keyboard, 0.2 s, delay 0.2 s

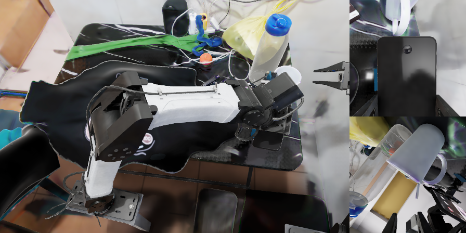R 357 580 445, -84 40 36, -7 58 -81, 28. L 216 620 328, 48 83 27, 85 -36 -39, 73. Camera 727, -8 86 50, 100 9 0

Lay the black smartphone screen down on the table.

R> r1 x1 L> a1 f17 s1 i1 j4 x11
